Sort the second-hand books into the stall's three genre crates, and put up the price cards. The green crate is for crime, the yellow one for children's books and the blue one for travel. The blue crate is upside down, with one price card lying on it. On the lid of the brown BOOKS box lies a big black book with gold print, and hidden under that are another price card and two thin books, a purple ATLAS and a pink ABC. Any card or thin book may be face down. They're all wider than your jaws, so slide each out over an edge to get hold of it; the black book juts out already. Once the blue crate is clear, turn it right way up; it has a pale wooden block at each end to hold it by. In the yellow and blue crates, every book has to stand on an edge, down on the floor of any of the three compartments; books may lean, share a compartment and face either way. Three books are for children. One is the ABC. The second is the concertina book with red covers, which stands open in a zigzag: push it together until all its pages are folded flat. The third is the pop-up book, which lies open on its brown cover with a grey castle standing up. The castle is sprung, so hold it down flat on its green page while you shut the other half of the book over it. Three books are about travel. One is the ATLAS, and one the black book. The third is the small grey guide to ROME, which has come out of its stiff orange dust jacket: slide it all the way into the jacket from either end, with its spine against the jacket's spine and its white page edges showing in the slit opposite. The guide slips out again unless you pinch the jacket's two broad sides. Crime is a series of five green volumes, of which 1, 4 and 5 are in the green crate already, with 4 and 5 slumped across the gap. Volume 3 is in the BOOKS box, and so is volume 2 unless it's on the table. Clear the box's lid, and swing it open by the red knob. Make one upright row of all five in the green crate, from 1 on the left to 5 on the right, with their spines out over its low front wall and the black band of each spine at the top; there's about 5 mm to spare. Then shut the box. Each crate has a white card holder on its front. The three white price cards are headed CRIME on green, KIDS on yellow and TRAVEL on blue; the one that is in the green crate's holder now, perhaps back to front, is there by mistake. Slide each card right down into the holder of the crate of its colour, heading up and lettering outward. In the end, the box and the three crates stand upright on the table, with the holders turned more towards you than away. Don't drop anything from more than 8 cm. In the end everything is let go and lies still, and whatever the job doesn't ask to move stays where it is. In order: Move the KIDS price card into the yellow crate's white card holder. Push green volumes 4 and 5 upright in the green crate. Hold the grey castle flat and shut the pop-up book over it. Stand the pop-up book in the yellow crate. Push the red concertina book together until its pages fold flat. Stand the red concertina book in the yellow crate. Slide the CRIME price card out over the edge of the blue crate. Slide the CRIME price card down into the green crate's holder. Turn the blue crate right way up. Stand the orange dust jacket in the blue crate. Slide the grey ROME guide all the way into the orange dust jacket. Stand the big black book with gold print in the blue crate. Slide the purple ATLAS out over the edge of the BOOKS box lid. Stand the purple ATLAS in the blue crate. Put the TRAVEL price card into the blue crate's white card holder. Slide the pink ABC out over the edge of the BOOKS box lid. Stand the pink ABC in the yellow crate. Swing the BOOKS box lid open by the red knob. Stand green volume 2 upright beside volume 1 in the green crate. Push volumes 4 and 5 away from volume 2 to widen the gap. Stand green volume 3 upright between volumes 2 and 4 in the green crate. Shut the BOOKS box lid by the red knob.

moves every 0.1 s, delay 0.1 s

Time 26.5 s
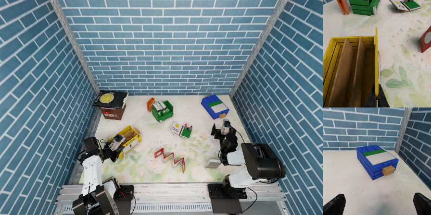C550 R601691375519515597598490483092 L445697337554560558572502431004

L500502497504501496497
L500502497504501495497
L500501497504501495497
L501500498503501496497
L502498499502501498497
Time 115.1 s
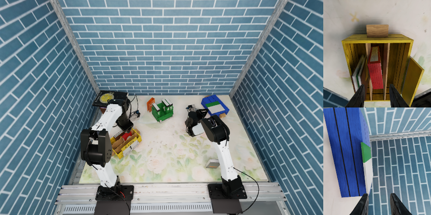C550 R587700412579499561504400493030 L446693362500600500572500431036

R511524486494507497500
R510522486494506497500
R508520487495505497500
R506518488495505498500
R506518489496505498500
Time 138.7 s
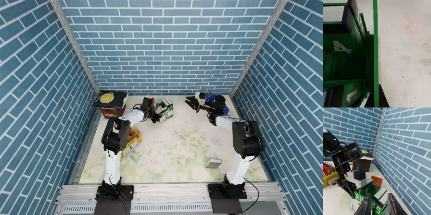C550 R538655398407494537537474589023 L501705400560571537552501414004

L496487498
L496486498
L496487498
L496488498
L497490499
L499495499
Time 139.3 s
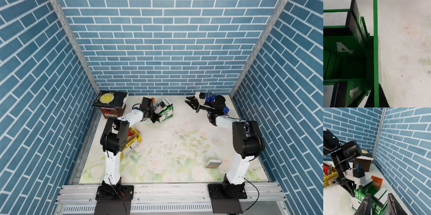C550 R538655398407494537537474589023 L500702399560570538552502414004

hold
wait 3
L501501501499499502497
L502502501499499503497
L502502501498499504497
L502502502497499505497
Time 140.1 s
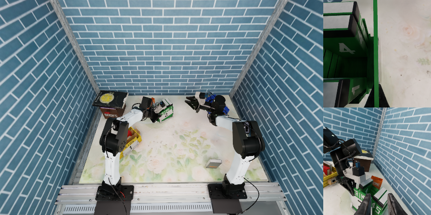C550 R538655398407494537537474589023 L500701399559571538552503415004

L502502502496499505497
L502504502496499505497
L503507502495499505497
L503509503495499505497
L503511504495499505497
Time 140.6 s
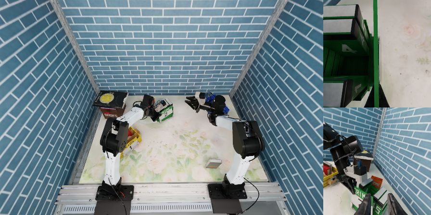C550 R538655398407494537537474589023 L500699399555574538553503415004

L503513504495500505497
L503514504495500505497
L503515504495500505497
L504515504495500505497
L504516504495500506497
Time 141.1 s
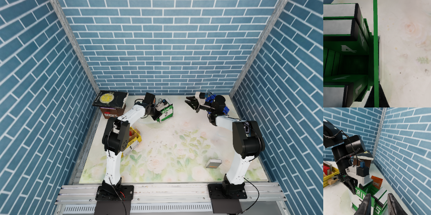C550 R538655398407494537537474589023 L501699400552578535553503416004

L503516503495500506497
L503516503496500506497
L503516503496500505497
L503516504496500505497
L503517503495500505497
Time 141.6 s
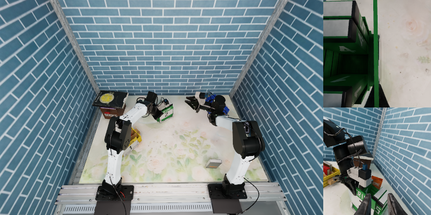C550 R538655398407494537537474589023 L502699400548582533553503416004

L502517503495500505497
L502516503496500504497
L501516503497500503497
L501516502497500503497
L502515502498500502497
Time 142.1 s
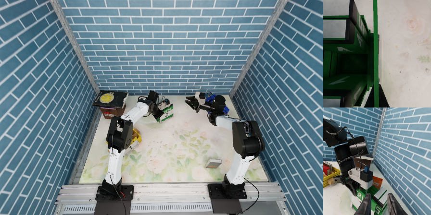C550 R538655398407494537537474589023 L502699400545584531553503415004

L502514502
L500511501
L500505501
hold
hold
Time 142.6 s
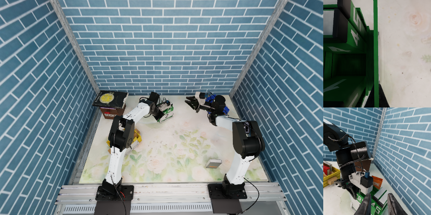C550 R538655398407494537537474589023 L503703401544585529552503415004

hold
L500501501498500500497
L501503501
L501506501497501501497
L501507502497501501497
L501506501
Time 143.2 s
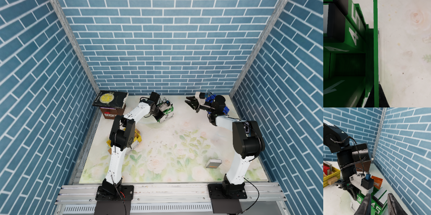C550 R538655398407494537537474589023 L503705401543586527553501415004

L501506501
L501502500
L501502500
L501502500500501500514
L501502500500501500511
L501502500500501500508
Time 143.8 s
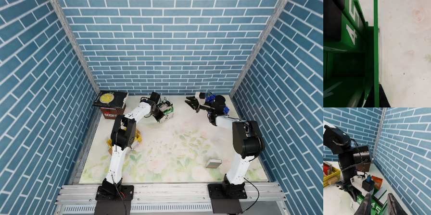C550 R538655398407494537537474589023 L503707401542587526553500415010

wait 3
L498494499
L495488497
L489477493
L485467491
L481456489
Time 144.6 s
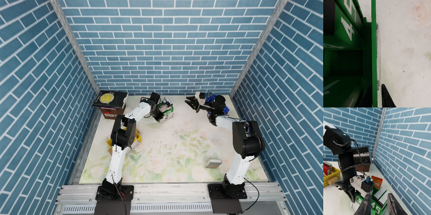C550 R538655398407494537537474589023 L502708400541588524552499415014

L481444488503500497500
L485443489505501497500
L488449489504501497500
L494463491503502497500
L497473493502502497500
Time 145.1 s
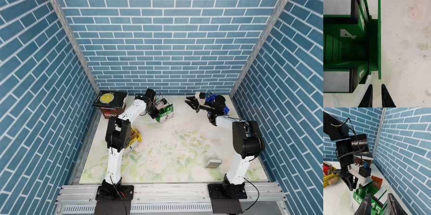C550 R538655398407494537537474589023 L495698398540588525553500415014

L499477495502501497500
L499477497503501497500
L500476498504501497500
L500476499504501497500
L500477499504501497500
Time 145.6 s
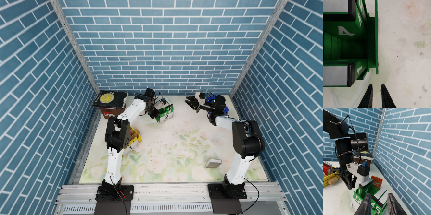C550 R538655398407494537537474589023 L495696396540589523552498415014

L500482500503500497500
L500490500
hold
L500504500
L500505500
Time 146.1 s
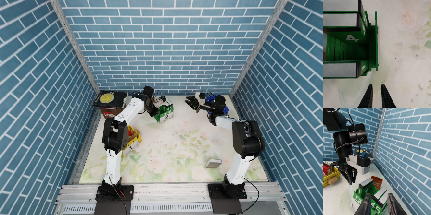C550 R538655398407494537537474589023 L495690396543586526552500415014

L500504500
L500504500
L500504500
L500504500
L500504500
L500504500
L500504500
R508505503499502500500 L500504500
R516511506498503499500 L500504500
R534523511495508498500 L500504500
R549534515492511497500 L500504500
R562546515489514497513 L500504500
R568553514487516497513 L500504500
R569556509486517497519 L500504500
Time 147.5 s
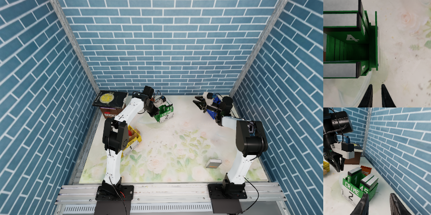C550 R557662405414497550550477584033 L495690396543586526552500415014

R569555506486518497513 L500503500
R569553502486518497518 L500503500
R570553500486519497512 L500502500
R571554496487521498514
R572554493487522498509
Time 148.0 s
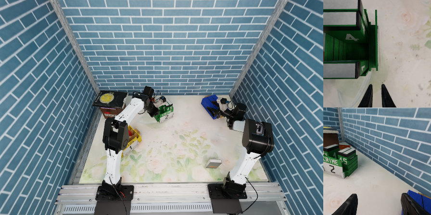C550 R584678408428508569567486573059 L495690396543587526552500415014

R571555489486522498505
R570555488486522498500
R561557485484521499500
R552560483483519500500
R533553486484514502500
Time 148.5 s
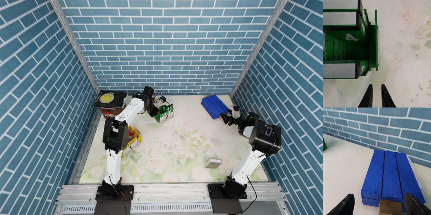C550 R618698405455523586588494547068 L495690396543587526552499415014

R520545490486510502500
R507529494491505502500
R501517496494503501500
R498509497497501500500
R497506498
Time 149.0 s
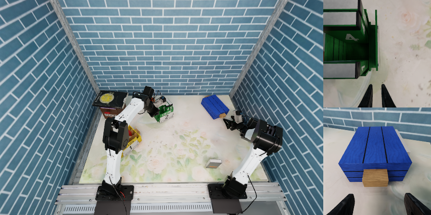C550 R626710403464533587593501537068 L495690396543587526552499415014

R497505497
R497505497
R497505497
R497504497
R498504497
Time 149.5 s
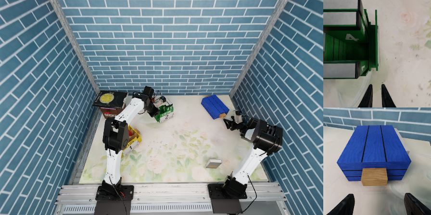C550 R626710402465534587593500537068 L495690396543587526552499415014

R498503498
hold
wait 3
R494502508
R488505515500498500500
R485507523
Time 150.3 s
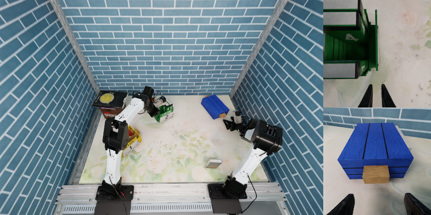C550 R625712402465535587593501537068 L495690396543587526552499415014

R486505530
R492500531
R496498529504502500500
R500495521504502500500
R502494514503502500500
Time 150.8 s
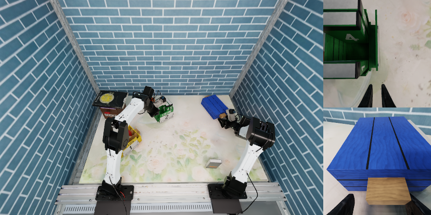C550 R619717410462537585592502540068 L495690396543587526552499415014

R503491510503501500460
R503489509504501499460
R502490508503500500460
R501490508503500500460
R502490508503500500460
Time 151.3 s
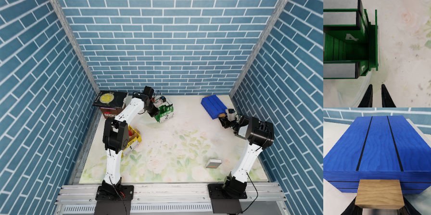C550 R619718411463537585592503538044 L495691396543587526552499415014

R501491507503500500460
R501491505503500499490
R500492504503500499490
R500486503503499498490
R500481503503499498490
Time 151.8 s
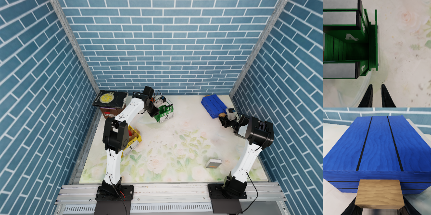C550 R619717412464537586593504538045 L495691396543587526552499415014

R500474502503499498490
R500468502504499498490
R500462501504499498490
R500456502505499498490
R500454503506499497490
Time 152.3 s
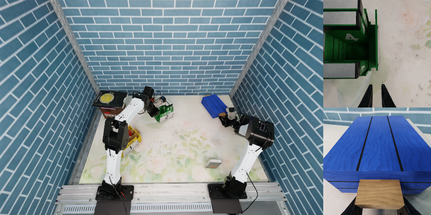C550 R619716412464538585593506537045 L495691396543587526552499415014

R500454503506499497490
R500461503506498497490
R500467503506498497490
R499472503506498497490
R499474503506498497490
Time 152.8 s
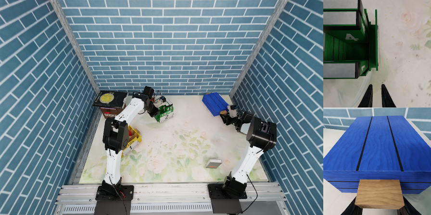C550 R620710412464539585593506537045 L495691396543587526552500415014

R500473503507498497490
R500472504508498497490
R500473504507498497490
R499479503506498497490
R499487502504498498490
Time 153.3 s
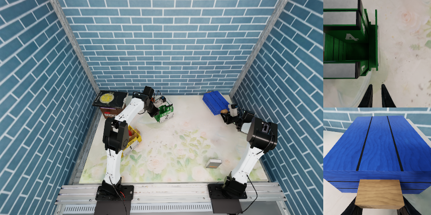C550 R620705412465537586593504537045 L495691396543587526552500415014

R498497500
R498502500
R499503500
R500503500
R500503500
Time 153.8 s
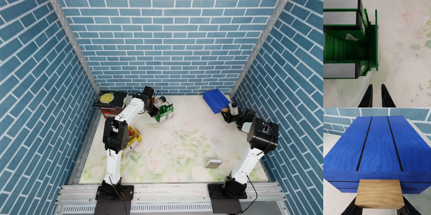C550 R619703413464535586592502538045 L495691396543587526552500415014

R500503500
R500503500
R500504500
R500504500
R500504500
R494501497496499506490 L506494496503504500500
R487499494492498512490 L512488492505507499500
R477494490486497521490 L524473483511514497508
R469489486481496528490 L535457475516521495508
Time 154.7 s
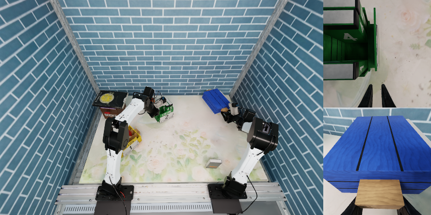C550 R618703412461535585592506539045 L496692395543587525550500414015

R464481483478496532490 L551443467523529492516
R462474480477496533490 L561434464528534489512
R462470479476496533490 L563443463528534489507
R462471477474497534490 L561455465526533489500
R462473474471497534490 L547469476520525491500
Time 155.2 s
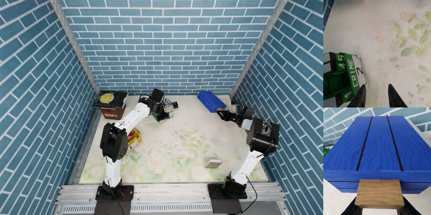C550 R607697408446538575581545536045 L515679382557578526519519404033

R462474472469498534490 L535476485515518492500
R462473471467498533490 L521478493511511493500
R462472469467499532490 L510480498508506494500
R462471467466499531490 L505483498506504495500
R462470465464499531490 L503484497504503496500
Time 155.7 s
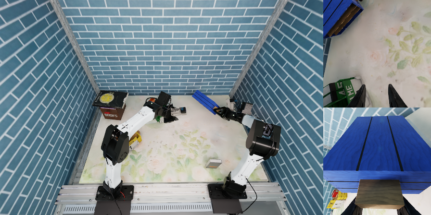C550 R595688402432538562559579516045 L526676378565572525503530405033

R460468462460499533490 L503483497504503496500
R458465459456500534490 L503482497504503496500
R453461451449500536490 L502483497503503496500
R450457446444501537490 L502485497503502497500
R447457442438501536490 L501490498
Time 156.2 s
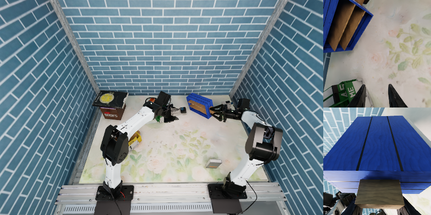C550 R581677392420538546529592475044 L527674377567569525501533405033

R445459440434501535490 L501496500
R445470444434500529490
R447480447434500523490 L500502501
R456490457444500516490 L500502501
R466496464453500510490 L500502501
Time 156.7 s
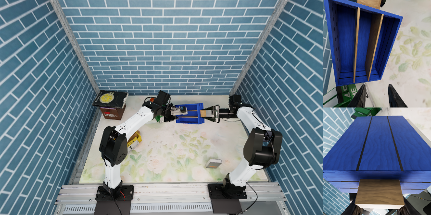C550 R561667377409536523506563422044 L527672377569568526501534406033

R481497474467501507490 L500502501
R491496480477501506490 L500502501
R497497484483501505490 L500502501
R498497485486501504490 L500502501
R498497485487500504490
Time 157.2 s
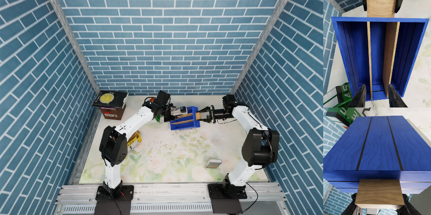C550 R555666373408537514503543410044 L527672377569568526501534406033

R498497486488500504490
R498497486489500504490
R499497488491500504490
R499497490493500503490
R499498492495500502490
